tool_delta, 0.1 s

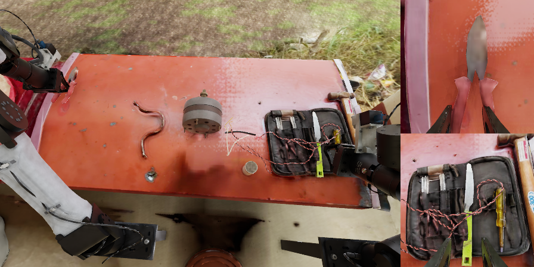R 328 497 186, -5 76 64, 99 11 -6, 38. L -482 523 430, 3 94 34, 100 -1 -6, 37. Camera 575, -3 90 44, 100 4 0

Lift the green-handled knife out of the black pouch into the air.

R498500507499498500499 L500500503500500500463
